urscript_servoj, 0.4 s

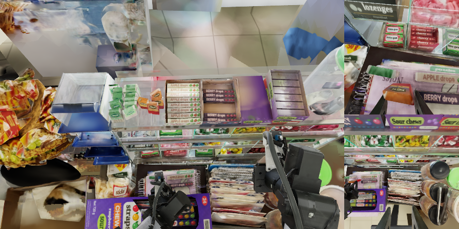R joints -14 77 99 -83 -6 -12, 276 -257 460, 50 0 -87, 0 -100 0, 27. L joints -50 102 33 7 -36 -47, 284 34 135, 70 9 -71, 14 -99 0, 34. Camera 140 -11 1132, 41 -1 -91, -3 -100 -1
servoj([-0.2451, 1.3430, 1.7248, -1.4545, -0.1106, -0.2113]) # right
rq_move(181) # right
servoj([-0.8644, 1.7745, 0.5744, 0.1223, -0.6294, -0.8264]) # left
rq_move(159) # left

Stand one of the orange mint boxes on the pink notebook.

servoj([-0.8629, 1.7705, 0.5677, 0.1168, -0.6291, -0.8257]) # left
rq_move(170) # left
